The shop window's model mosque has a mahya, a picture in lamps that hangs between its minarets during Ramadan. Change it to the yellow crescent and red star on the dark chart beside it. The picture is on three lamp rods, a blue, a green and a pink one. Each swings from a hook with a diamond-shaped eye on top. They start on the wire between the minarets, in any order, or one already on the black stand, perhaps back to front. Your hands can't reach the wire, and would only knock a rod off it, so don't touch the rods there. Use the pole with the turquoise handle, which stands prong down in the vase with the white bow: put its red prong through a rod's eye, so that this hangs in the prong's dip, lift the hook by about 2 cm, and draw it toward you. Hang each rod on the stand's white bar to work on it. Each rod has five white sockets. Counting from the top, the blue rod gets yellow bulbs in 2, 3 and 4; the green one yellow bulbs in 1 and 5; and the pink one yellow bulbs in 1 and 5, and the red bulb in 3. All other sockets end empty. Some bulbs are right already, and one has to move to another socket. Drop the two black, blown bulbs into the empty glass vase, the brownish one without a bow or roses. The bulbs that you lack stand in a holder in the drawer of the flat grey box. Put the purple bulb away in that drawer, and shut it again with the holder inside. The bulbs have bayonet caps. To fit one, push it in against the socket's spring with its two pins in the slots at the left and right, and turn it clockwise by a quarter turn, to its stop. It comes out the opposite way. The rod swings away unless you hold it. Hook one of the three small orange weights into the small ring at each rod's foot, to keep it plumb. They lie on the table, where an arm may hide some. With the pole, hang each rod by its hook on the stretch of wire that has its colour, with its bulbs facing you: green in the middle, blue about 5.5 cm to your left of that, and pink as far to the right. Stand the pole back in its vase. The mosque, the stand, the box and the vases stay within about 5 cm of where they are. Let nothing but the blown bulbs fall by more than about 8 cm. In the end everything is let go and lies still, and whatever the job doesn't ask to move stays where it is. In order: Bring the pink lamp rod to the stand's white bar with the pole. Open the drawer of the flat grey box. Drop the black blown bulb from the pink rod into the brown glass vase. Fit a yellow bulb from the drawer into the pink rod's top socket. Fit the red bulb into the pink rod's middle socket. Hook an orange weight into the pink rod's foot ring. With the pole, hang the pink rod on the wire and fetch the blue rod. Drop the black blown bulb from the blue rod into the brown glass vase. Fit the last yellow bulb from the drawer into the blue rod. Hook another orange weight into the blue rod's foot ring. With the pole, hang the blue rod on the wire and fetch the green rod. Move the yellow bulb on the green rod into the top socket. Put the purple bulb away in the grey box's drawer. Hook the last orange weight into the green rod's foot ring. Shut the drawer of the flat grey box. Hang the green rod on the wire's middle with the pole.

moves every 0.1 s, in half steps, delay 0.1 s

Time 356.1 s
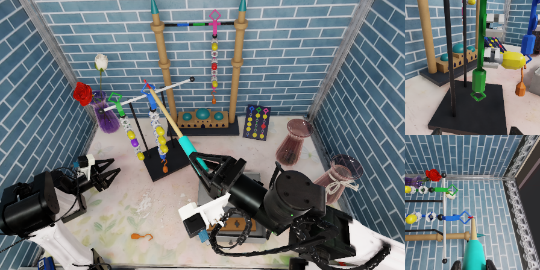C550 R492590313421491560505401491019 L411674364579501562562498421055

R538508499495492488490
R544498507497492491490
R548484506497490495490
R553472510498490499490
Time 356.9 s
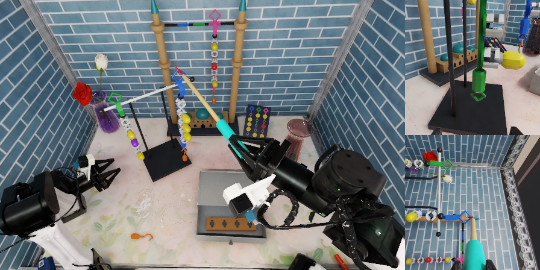C550 R513584320422491562503401489019 L411674364579501562562498421055

R526480512496492501490
R529482521496496501490
R537484536496504501490
R540480546498510501490
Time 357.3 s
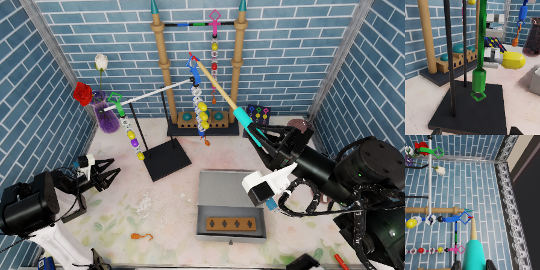C550 R522579323424488564504401486019 L411674364579501562562498421055

R536482555495510503490
R525486549495508503490
R522482559497512503490
R518478564499514504490
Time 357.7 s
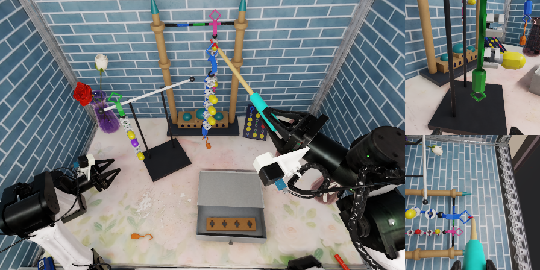C550 R528577330430488570503401486019 L411674364579501562562498421055

R510474576501518504490
R504470583503522505490
R486472588503522505490
R473472588505522506490
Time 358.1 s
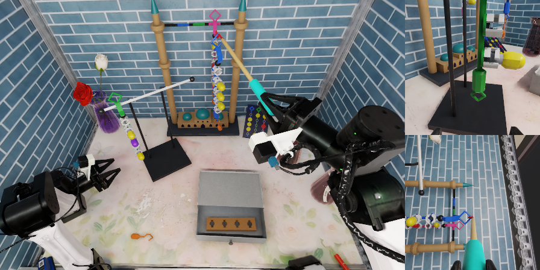C550 R528575341434489574502401487019 L411674364579501562562498421055

R458476583505520504490
R451480579503518503490
R457480566503516503490
R457480566505516504490
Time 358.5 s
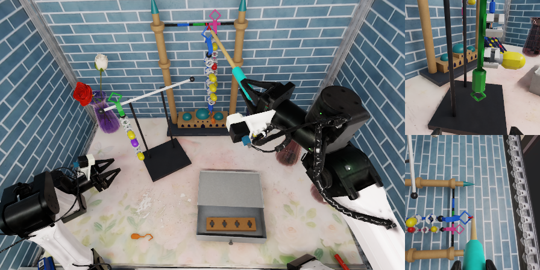C550 R519575352436490576502401488019 L411674364579501562562498421055

R453480565505514504490
R458480556505512504490
R456482562505512504490
R457484566503512503490
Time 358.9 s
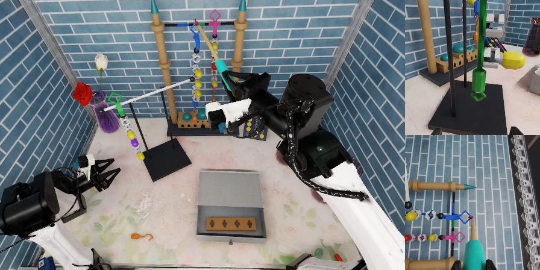C550 R510575360438491578501401489019 L411674364579501562562498421055

R468480551505510504490
R469484553505510504490
R470486551503508503490
R475480542505506504490
